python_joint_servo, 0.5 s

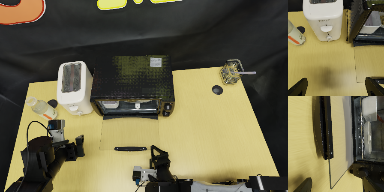R joints 84 97 41 4 52 -28, 167 3 72, 82 30 -49, 54 -10 83, 79. L joints -8 42 46 -48 -4 -4, 236 309 200, 70 -3 -71, -4 -100 1, 92. Camera 75 38 835, 44 -3 -90, -9 -100 -1
right.servo_j([1.467, 1.698, 0.720, 0.065, 0.901, -0.493])
right.gripper.move(0.079)
left.servo_j([-0.138, 0.737, 0.794, -0.845, -0.065, -0.069])
left.gripper.move(0.092)

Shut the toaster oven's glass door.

right.servo_j([1.458, 1.745, 0.716, 0.076, 0.896, -0.508])
right.gripper.move(0.080)
